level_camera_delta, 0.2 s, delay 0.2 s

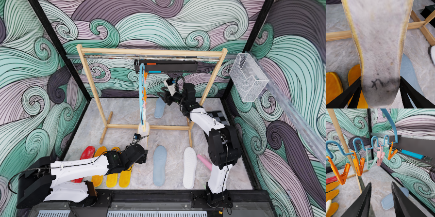R -16 561 616, -82 8 57, 57 -3 82, 39. L -133 776 354, 23 71 67, 96 -6 -27, 73. Camera 877, 0 76 65, 100 1 0

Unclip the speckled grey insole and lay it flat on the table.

R531497451494515496501 L529510476481490507495
